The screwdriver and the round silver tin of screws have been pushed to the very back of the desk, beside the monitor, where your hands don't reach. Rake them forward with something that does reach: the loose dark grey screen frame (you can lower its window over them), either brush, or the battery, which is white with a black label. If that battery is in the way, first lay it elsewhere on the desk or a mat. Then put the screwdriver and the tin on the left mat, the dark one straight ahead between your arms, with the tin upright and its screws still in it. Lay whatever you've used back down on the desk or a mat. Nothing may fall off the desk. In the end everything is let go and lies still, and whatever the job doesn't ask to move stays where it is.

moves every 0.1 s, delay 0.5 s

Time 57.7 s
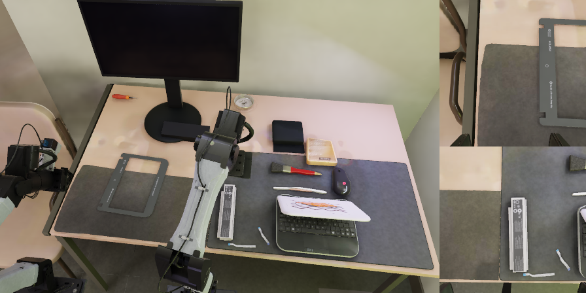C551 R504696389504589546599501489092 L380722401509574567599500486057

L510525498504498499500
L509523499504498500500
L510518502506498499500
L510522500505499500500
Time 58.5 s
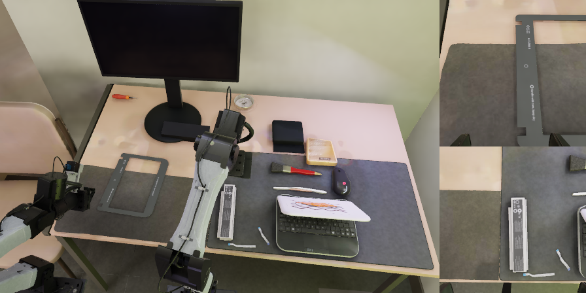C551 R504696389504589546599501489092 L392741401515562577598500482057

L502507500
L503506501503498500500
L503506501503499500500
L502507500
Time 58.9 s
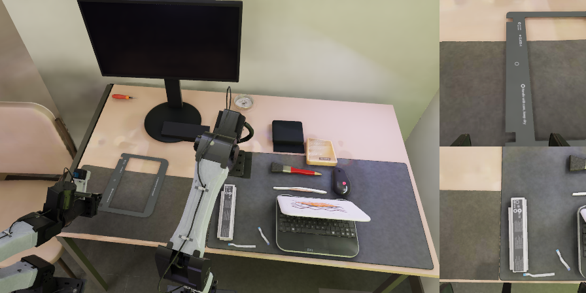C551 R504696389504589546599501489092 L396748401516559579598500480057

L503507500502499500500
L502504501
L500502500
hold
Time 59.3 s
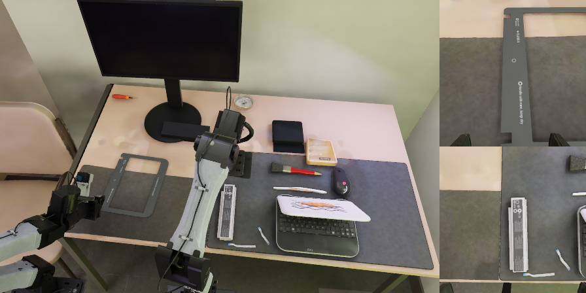C551 R504696389504589546599501489092 L397751401516558580598500481057

hold
L500498501
L501498501
hold
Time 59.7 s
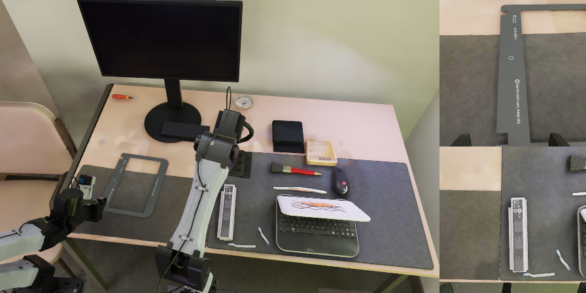C551 R504696389504589546599501489092 L398753400516557581598501480057

hold
hold
hold
hold
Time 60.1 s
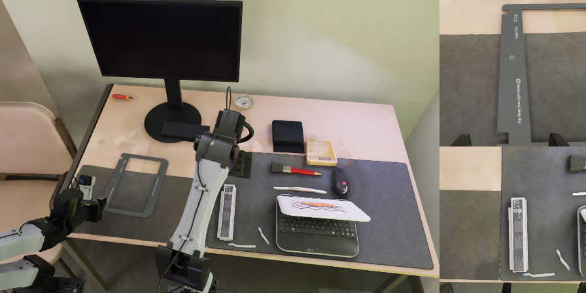C551 R504696389504589546599501489092 L398753400515557581598501481057

hold
L501511507
L503519513
L500523509497500501500
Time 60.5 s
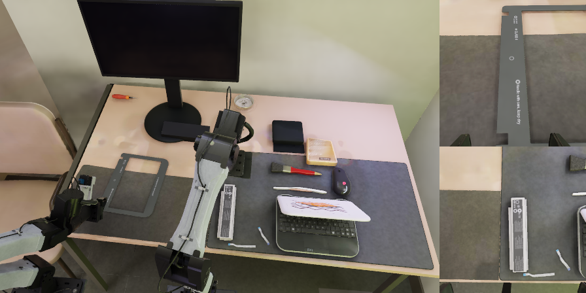C551 R504696389504589546599501489092 L398753401515556581598501481057

L498524505496501502500
L500516507
L501517506
L500517503498502501500
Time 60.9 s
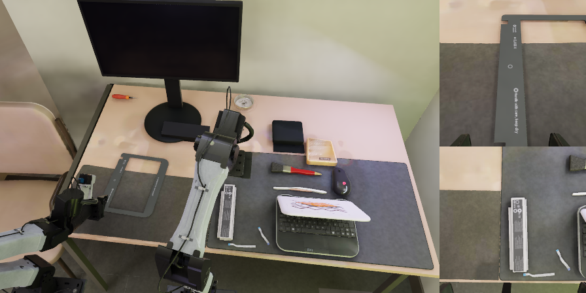C551 R504696389504589546599501489092 L399753403516553583598500481057

L500513503
L499512502
L499511501
L499511500
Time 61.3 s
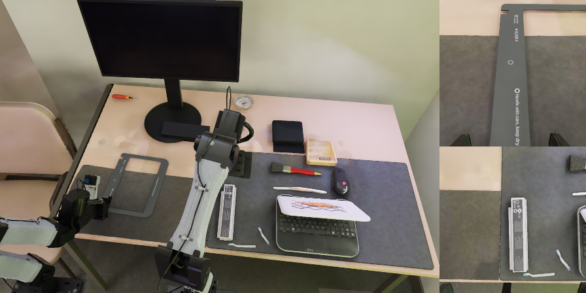C551 R504696389504589546599501489092 L399760406515554583598500483057

L499511499
L499509499
L499506499
L499503500
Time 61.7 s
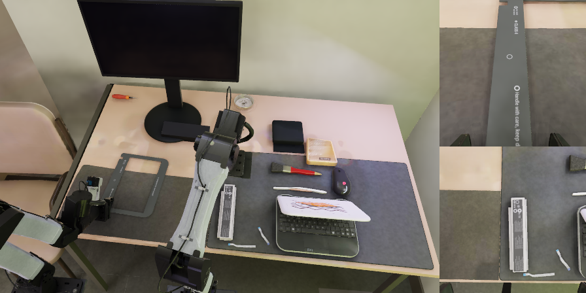C551 R504696389504589546599501489092 L400764407515555582598500482057

hold
hold
hold
hold
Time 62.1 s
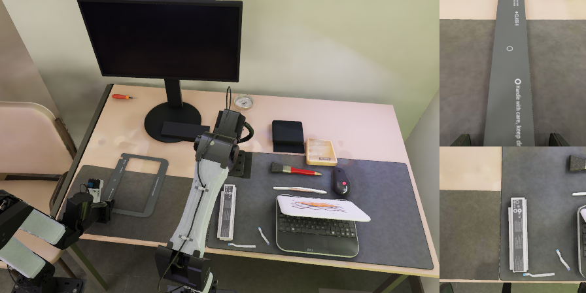C551 R504696389504589546599501489092 L399766406515555582598500482057

hold
hold
hold
hold
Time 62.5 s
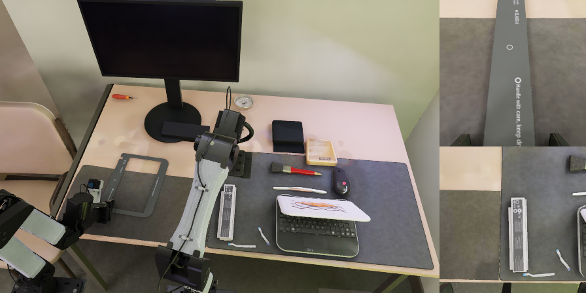C551 R504696389504589546599501489092 L399767406515555582598500482057

L500500500499500500460
L500501500499500500460
L501500500499500500464
L501500500499500500464
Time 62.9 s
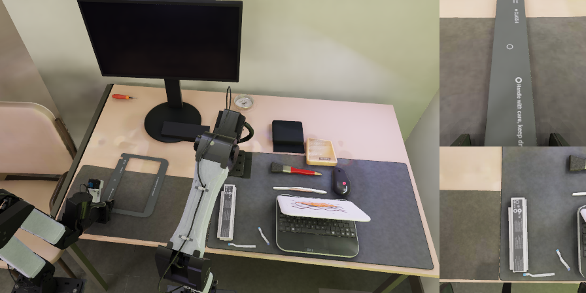C551 R504696389504589546599501489092 L399767407515556582598500481057

L501500500500500500464
L501494501501500499490
L502489502503500498490
L501466510510500495490
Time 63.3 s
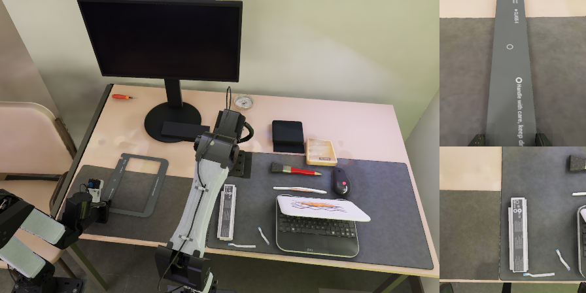C551 R504696389504589546599501489092 L399767407516556582598501481037

L500445518516500492490
L492445526514500493490
L486456531508501496490
L485463535505502498490
L486462539505504498490
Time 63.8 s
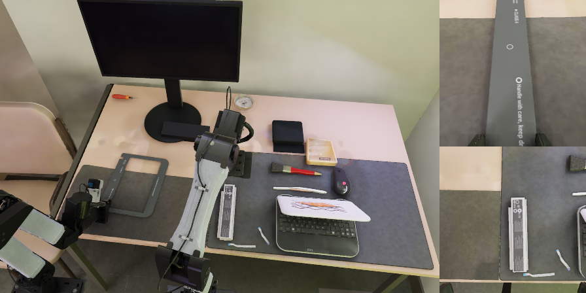C551 R504696389504589546599501489092 L399766407516555582598500481037

L486463540504505499490
L484466540503506500490
L492473530503506500490
L493476531503506501490
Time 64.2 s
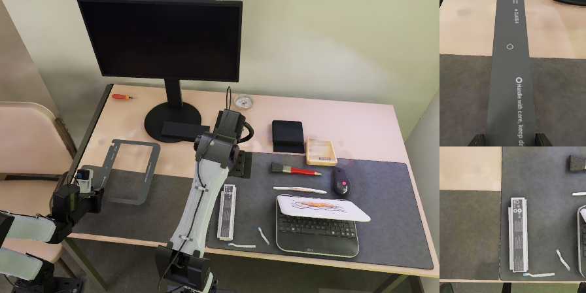C551 R504696389504589546599501489092 L393756413515548586599497484037

L490476535502505501490
L483474542502503502490
L489474533504503501490
L492476534504503501490
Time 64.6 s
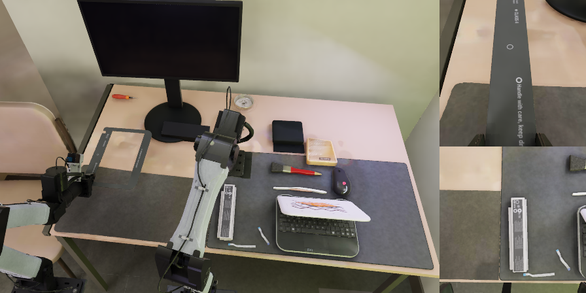C551 R504696389504589546599501489092 L385749423515549586599497484037

L491480538502503501490
L486480546502501501490
L490479536503501501490
L493480536503501500490
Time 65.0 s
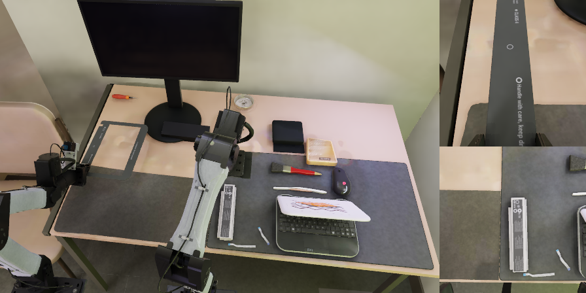C551 R504696389504589546599501489092 L380747432516552584598498482037

L494483541503500500490
L491484549503499500490
L493485536
L494483537504499500490
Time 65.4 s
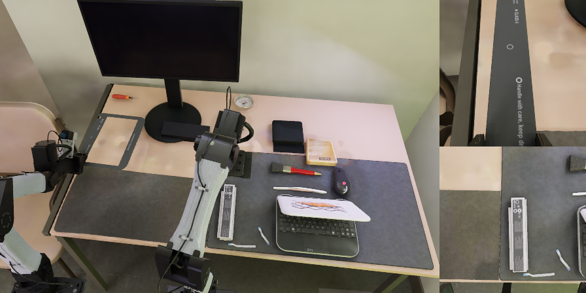C551 R504696389504589546599501489092 L375746443516555582598499482037

L495483542504499500490
L495483550504498501490
L495485540503498500490
L494484540504497501490
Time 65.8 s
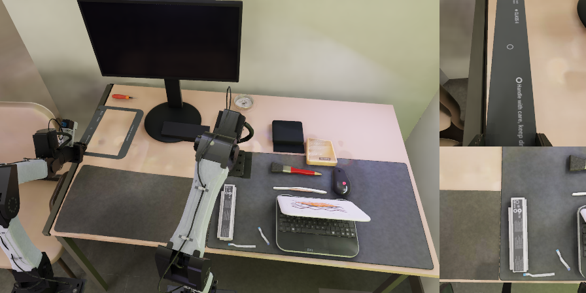C551 R504696389504589546599501489092 L373746454515556582598499482037

L494483544504496501490
L493483550504495501490
L494484539504496500490
L495484539504496500490
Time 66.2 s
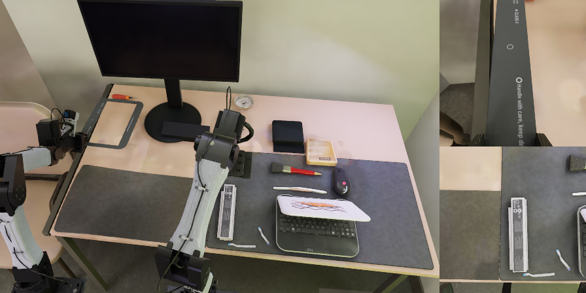C551 R504696389504589546599501489092 L371746465515556581598499483037

L496483540504496499490
L495482543504496499490
L496484535504496499490
L497485530504496500490
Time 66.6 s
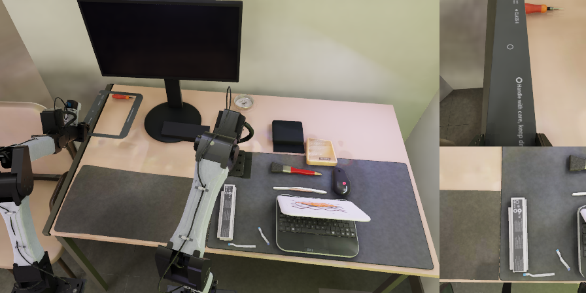C551 R504696389504589546599501489092 L370746478513556582599500485037

L497485525503496500490
L498486523503496499490
L500485518503497499490
L501488511502498499490
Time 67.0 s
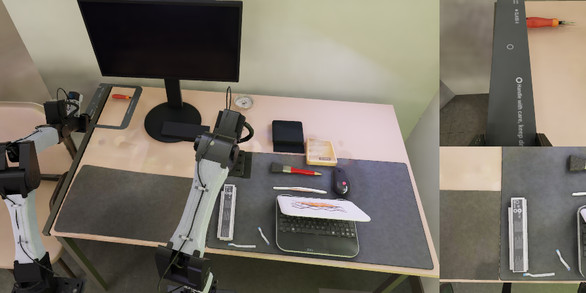C551 R504696389504589546599501489092 L368746489511556582599500486037

L501491507
L502493505502498499490
L502496504501498499490
L502498503
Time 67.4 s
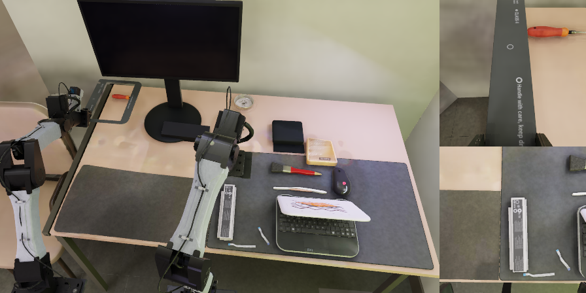C551 R504696389504589546599501489092 L367747495509556582599501488037

L502499502500498499490
L502499502
L502499502
L502499503
L502499502
L502499502
L502499502
L502499502
L502499502
L501499502
L500498502
L500497502
L501496502
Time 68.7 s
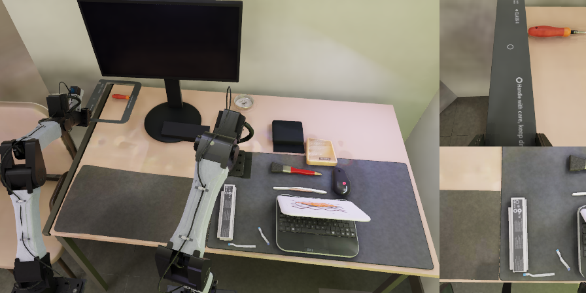C551 R504696389504589546599501489092 L367747495509557582599500489037

L501495502
L501495502
L509504506499501500490
L515511509497502501490
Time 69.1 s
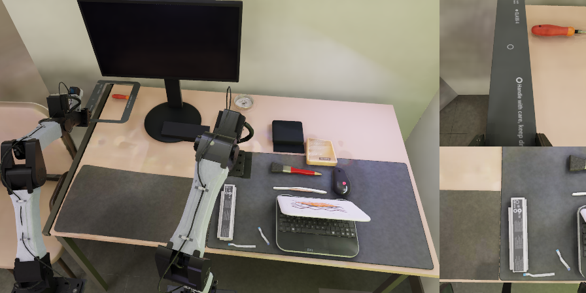C551 R504696389504589546599501489092 L366748495508557582600500491037

L516512509497502501490
L514513507497502501490
L508510507498501501490
L504507507499500501490
L503505506499500501490
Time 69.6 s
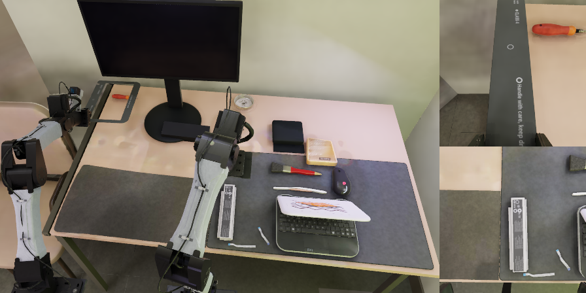C551 R504696389504589546599501489092 L367749496508558581600499491037

L501503504499500500490
L500501504499500500490
L499501504
L497501504500499501490
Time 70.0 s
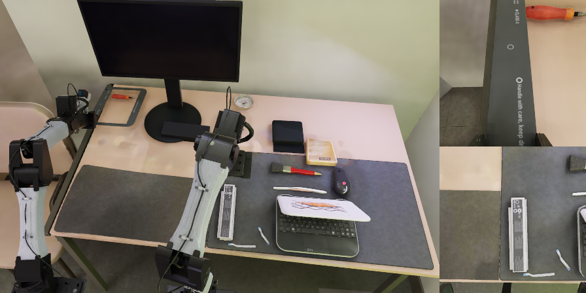C551 R504696389504589546599501489092 L370756498509563577599499489037

L495502503499499501490
L495500503
L496499502
L498499501
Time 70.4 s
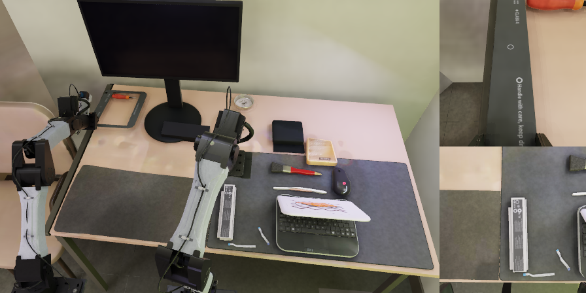C551 R504696389504589546599501489092 L370759498508565575600499490037

hold
hold
hold
hold
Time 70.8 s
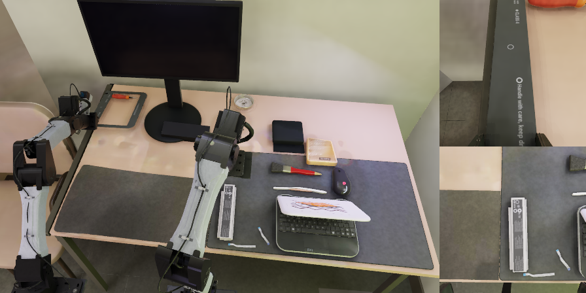C551 R504696389504589546599501489092 L370760499508566575600499490037

hold
L499497492499500500490
L499494483498500500490
L499493473496500500490
L499490465495500500490
L499488459495500501490
L498487455496500501490
L498488452496500501490
L497488451497500501490
L497490462
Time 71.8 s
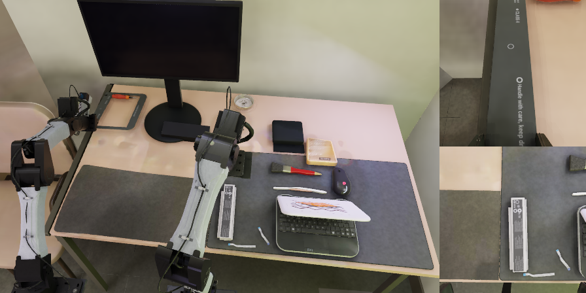C551 R504696389504589546599501489092 L370759495507567573600499490037

L497490462499500501490
L496491458499500501490
L496490461
L496491460
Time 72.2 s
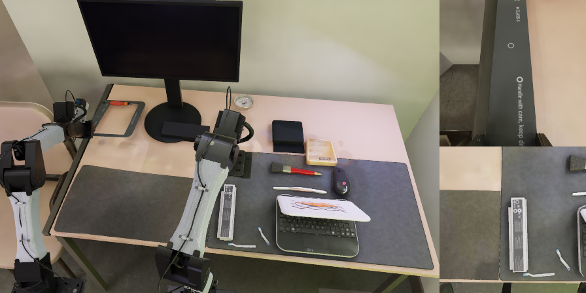C551 R504696389504589546599501489092 L370757482507571570600499491037

L496493457
L496493459
L496493457
L496494455
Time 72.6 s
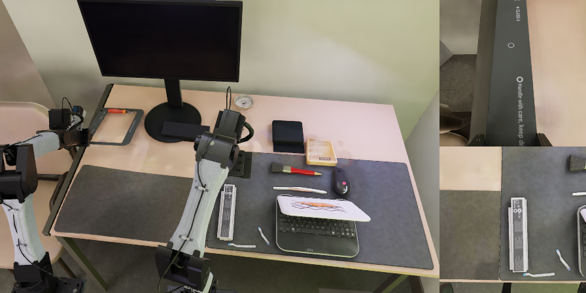C551 R504696389504589546599501489092 L370756470507573568600499491037

L497494457
L498495457
L498495456
L498495458
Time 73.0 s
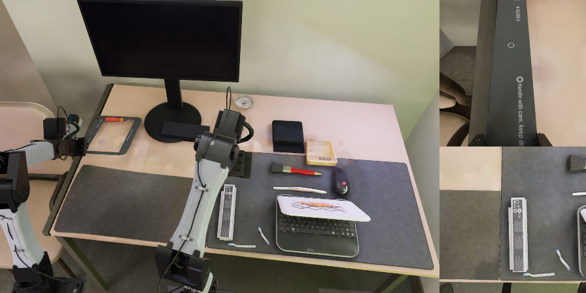C551 R504696389504589546599501489092 L370756458506574567600499491037

L498496458
L499497456
L500497459
L500497459
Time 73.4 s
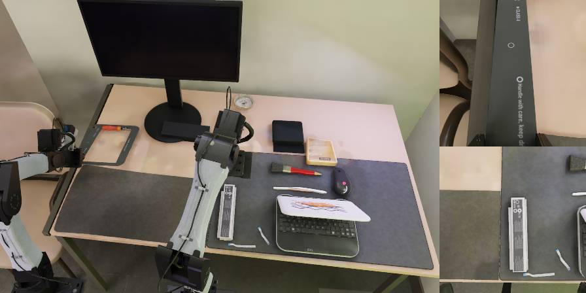C551 R504696389504589546599501489092 L369755445506574567600500492037

L501498458
L501499460
L502500465501503499490
L502499476503503498490
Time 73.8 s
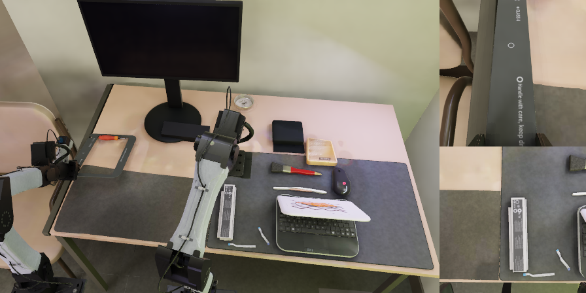C551 R504696389504589546599501489092 L368755432505574567600500493037

L503498484505503498490
L504493489510503498490
L504488492515502498490
L518489489514502498490
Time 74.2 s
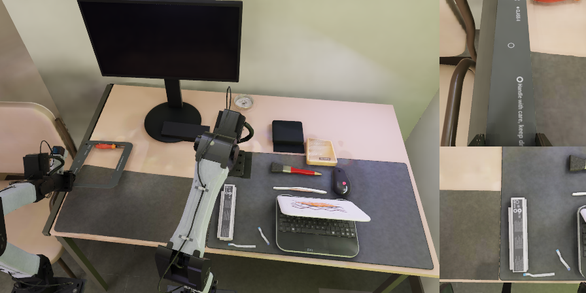C551 R504696389504589546599501489092 L367753421504573569600501493037

L533494486511502497490
L532500486507501497490
L531504486503498498490
L531506486500496499490
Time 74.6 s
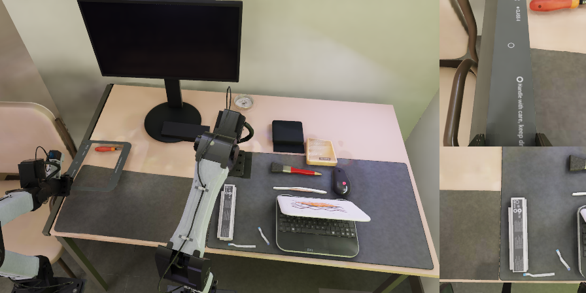C551 R504696389504589546599501489092 L367751418505567574600501493037

L536506486500496499490
L522505488500495499490
L519508487500493499490
L523511486499493500490
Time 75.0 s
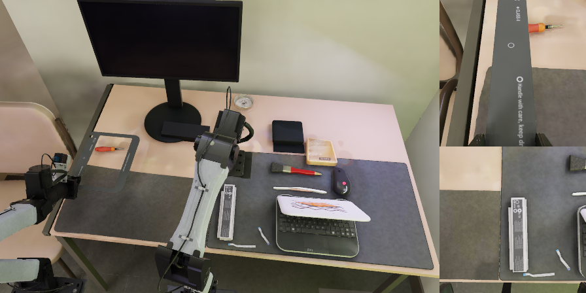C551 R504696389504589546599501489092 L377747417509557582599501488037

L531513483498495500490
L517510488499494500490
L517506490500493500490
L523504491501493500490
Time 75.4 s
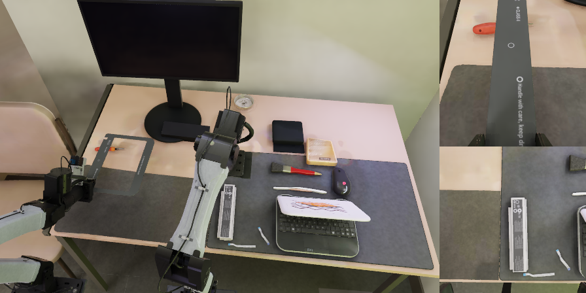C551 R504696389504589546599501489092 L389748415511557582599501486037

L533503491501495500490
L534498493502494499490
L534497494503493499490
L533497494503493499490
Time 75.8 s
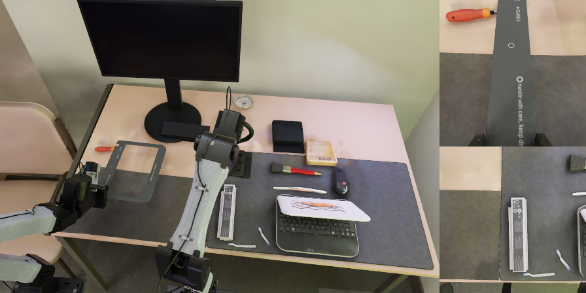C551 R504696389504589546599501489092 L400752410510559580599502487037

L526507496503493498490
L518515498504493498490
L511518498503494498490
L504516499503495498490
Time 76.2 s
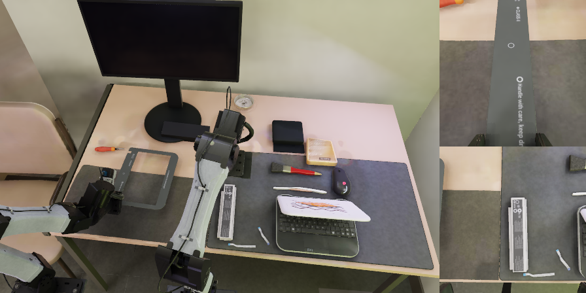C551 R504696389504589546599501489092 L413755406508562578599505486037

L500511500503496498490
L496512499502497500490
L494512497
L493511496
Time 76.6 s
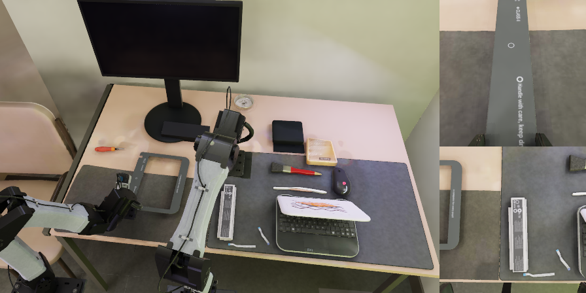C551 R504696389504589546599501489092 L422761404505562578599506489037

L494509496501499501490
L496507497
L498506498501500501490
L499505499502500500490
